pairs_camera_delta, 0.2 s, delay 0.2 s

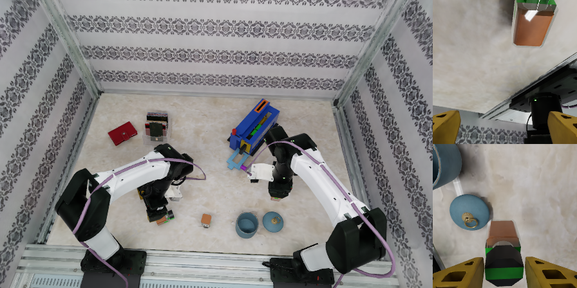R 194 141 855, 0 55 84, 16 -83 54, 29. L -227 205 865, -45 65 61, 46 75 -47, 67. Camera 954, 1 -53 -85

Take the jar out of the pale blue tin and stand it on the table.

R: position x=+52 y=-36 z=+87 rotation rx=+1.9 ry=-4.4 rz=-6.0 grip=-29 | L: rotation rx=-0.1 ry=+0.0 rz=+0.0 grip=-1
